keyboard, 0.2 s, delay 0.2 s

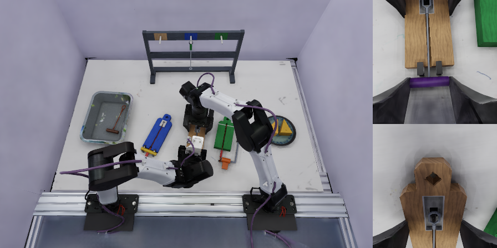R 42 948 462, 3 100 7, 99 -2 -16, 72. L 20 941 339, 16 51 84, 98 0 -19, 55. Camera 966, -1 89 46, 100 1 0

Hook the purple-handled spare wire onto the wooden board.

R> x41 L> s1 x40
